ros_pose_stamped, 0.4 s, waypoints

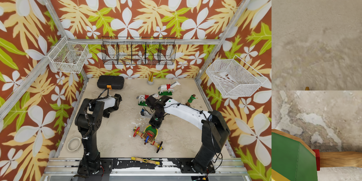R 211 -58 83, -22 14 -97, 81 -52 -26, 4. L 350 341 16, 9 72 -69, 99 -11 2, 39. Camera -50 65 799, 63 0 -78, 0 -100 0
right_pose: {position: {x: 0.2109, y: -0.0580, z: 0.0829}, orientation: {x: -0.871, y: -0.475, z: 0.064, w: 0.113}}
right_gripper: {position: 0.0045}
left_pose: {position: {x: 0.3498, y: 0.3412, z: 0.0160}, orientation: {x: -0.682, y: -0.616, z: -0.299, w: 0.256}}
left_gripper: {position: 0.0386}

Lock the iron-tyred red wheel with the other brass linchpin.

right_pose: {position: {x: 0.2112, y: -0.0583, z: 0.0829}, orientation: {x: -0.871, y: -0.475, z: 0.063, w: 0.113}}
right_gripper: {position: 0.0000}
left_pose: {position: {x: 0.3465, y: 0.3448, z: 0.0124}, orientation: {x: -0.684, y: -0.610, z: -0.296, w: 0.268}}
left_gripper: {position: 0.0000}
